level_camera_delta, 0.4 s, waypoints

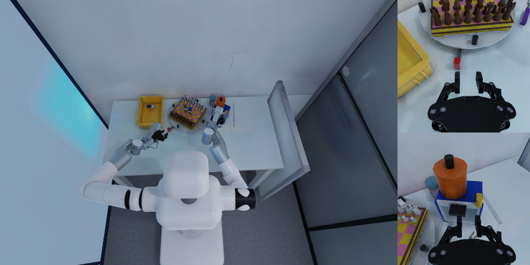R 153 1182 760, 36 44 83, 92 0 -39, 22. L -216 1253 670, 52 53 67, 79 0 -61, 27. Camera 1339, 1 88 47, 100 -1 0

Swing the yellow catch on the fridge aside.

R520496508501503499499 L501500500499501501501
